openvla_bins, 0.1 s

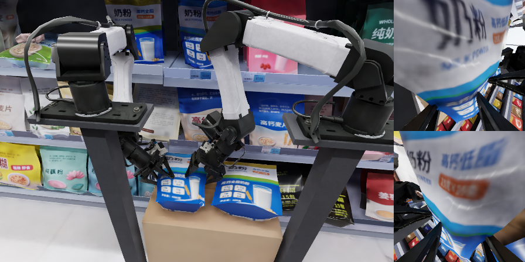R -3 155 721, -58 71 40, 81 47 34, 62. L -105 161 726, 70 66 27, 69 -53 -49, 57. Camera 282, 1 -83 -56

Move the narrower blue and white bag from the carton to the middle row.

126 107 121 141 128 133 158 129 111 123 139 130 129 146
